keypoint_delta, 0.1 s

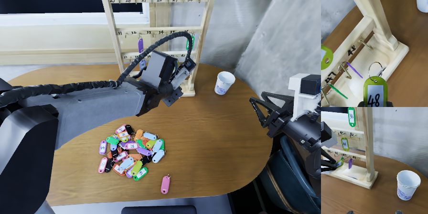R 261 329 252, -43 18 88, 90 1 44, 39. L 52 431 383, 40 63 67, 65 32 -69, 20. Camera 548, 1 83 56, 100 -1 0

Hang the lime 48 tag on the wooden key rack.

R500500500496500498504500502 L515503492493484523488493508
